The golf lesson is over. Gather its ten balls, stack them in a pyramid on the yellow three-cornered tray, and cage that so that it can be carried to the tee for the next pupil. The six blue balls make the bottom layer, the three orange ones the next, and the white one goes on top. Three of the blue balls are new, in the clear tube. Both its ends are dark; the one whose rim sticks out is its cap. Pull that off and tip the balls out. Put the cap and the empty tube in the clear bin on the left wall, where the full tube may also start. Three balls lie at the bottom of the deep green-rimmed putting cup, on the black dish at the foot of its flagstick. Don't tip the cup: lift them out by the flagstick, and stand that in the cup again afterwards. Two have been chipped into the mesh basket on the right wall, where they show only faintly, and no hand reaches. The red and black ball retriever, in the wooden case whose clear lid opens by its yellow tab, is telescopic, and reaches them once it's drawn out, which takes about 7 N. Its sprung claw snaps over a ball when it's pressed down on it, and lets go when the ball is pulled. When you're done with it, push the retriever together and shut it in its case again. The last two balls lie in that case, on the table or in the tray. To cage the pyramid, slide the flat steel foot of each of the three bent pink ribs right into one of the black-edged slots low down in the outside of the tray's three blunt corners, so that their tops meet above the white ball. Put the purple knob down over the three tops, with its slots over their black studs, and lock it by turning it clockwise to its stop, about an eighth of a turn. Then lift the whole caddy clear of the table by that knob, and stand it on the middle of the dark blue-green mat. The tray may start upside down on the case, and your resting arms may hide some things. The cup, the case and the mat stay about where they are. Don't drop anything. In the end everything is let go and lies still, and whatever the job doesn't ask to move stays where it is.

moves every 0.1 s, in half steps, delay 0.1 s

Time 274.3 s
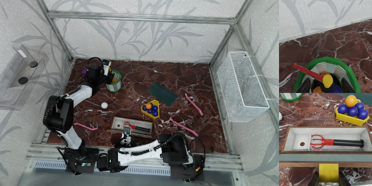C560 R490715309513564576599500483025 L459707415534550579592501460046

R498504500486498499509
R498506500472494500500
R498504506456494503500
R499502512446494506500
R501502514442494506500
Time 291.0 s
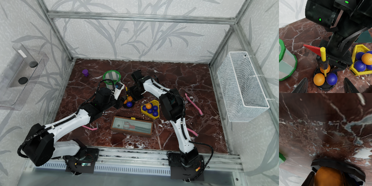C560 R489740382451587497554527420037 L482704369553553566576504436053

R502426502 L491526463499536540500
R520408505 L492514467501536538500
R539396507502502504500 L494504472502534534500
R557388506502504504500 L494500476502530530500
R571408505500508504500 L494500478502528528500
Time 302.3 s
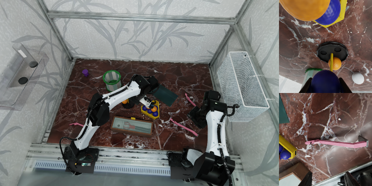C560 R582708328488598517568521430045 L499719372479594527449512415038

R525506482501470490500 L533486490498456474500
R506508494500478496500 L535488489498452472500
R504508496498486498500 L535490489498450470500
R504508496498492498500 L535490491498450470500
R502508498498494498500 L538490493498450470500
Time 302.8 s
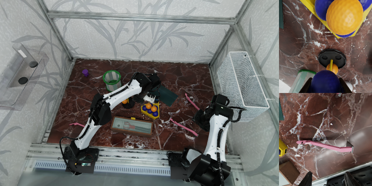C560 R585708326490598518576519438045 L505718372486596523475519405038

R502508498 L542492495498450470500
R502506500 L542494495498448468500
R502504502 L542496495498448468500
L544496497498448468500
L550496500500448466500
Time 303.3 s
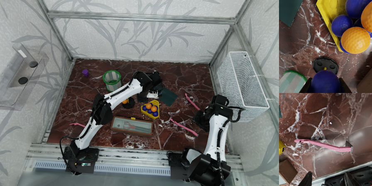C560 R585709326490598516578518439045 L509718372493598519506520402038

L556496504502448466500
L558496504502448466500
L561496506503448464500
L562498504503450464500
L560498504503450464500
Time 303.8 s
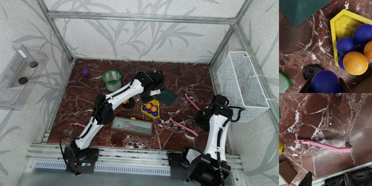C560 R585709326490598517578518440045 L516719373502598520538518409038

L560502502502450466500
L558504502502448466500
L560506504503448464500
L560512504503446464500
L560512504503448464500
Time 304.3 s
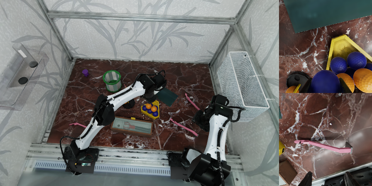C560 R585709326490598517578518440045 L523723372509597523565512425038

L565502505505448462500
L559512506506458466500
L548522505506466472500
L536520505505476480500
L529512508507486483500
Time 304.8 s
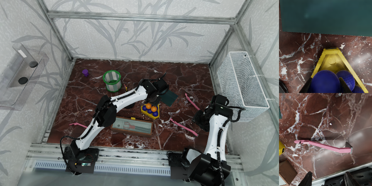C560 R585709326490598517578518440045 L529730371515595526582503443038

L527506510507492485500
L519512507505496490500
L516508505505498492500
L512506503504498494500
L510508499504498496500
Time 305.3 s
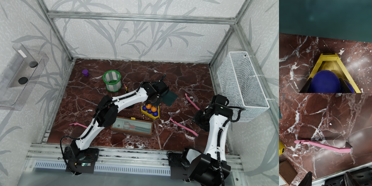C560 R585709326490598517578518439044 L531733372517595527583501444038

L508512499
L508516499
L506516498
L504512496
L502510494
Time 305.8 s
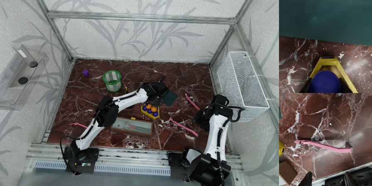C560 R585709326490598517577518439044 L532734373519594529583500445038

L499508492
L499508492
L499508492
L499508492
L497506490
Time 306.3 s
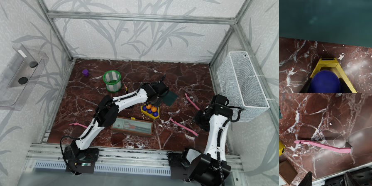C560 R585709326490598517577518439044 L532735373519593530584500445038

L497504490
L497502490
L497502488
L497500488
L497500490
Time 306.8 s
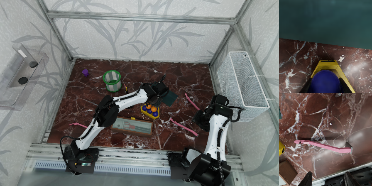C560 R585709326490598517577518439044 L532735374520593531584500446038

L497500490
L497502490496502502514
L497500490496502502508
L497500490
L498500496
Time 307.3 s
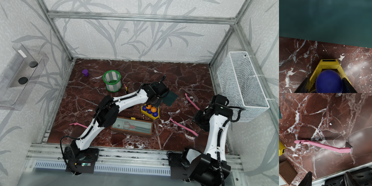C560 R585709326490598517577518439044 L532735372518594530584501445046

L496498502
L496498504
L496498504
L500476504
L506452504
L496416504504504496500
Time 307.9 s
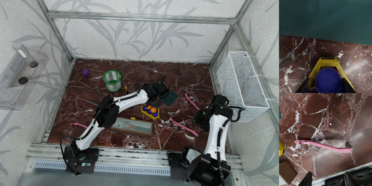C560 R585709326490598517577518439044 L531734371516595527583501445046

L495392508511506487500
L475402510520516476500
L457402513530524466500
L453412515537528455500
L467416538544528445500
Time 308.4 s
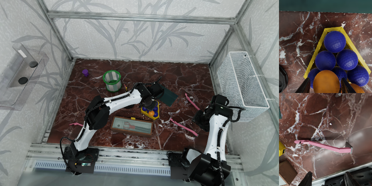C560 R585709326490598517577518439044 L517726361518596523576501435046

L500426554542520447500
L508432554544520447500
L505436548544520445500
L493440539542518449500
L485436543542518449500
